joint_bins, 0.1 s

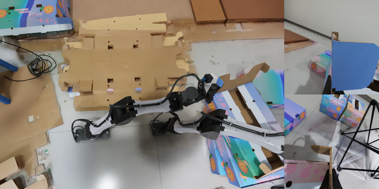R joints -120 113 132 -57 -23 -43, -198 -712 370, -1 -83 -55, -90 -23 36, 3. L joints -81 133 113 28 -8 -19, 133 -449 324, 30 -95 14, -91 -23 34, 3. Camera -151 -29 1017, 36 -6 -93, -8 -100 3

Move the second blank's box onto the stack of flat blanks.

128 129 132 125 128 128 0 128 128 129 127 128 128 0
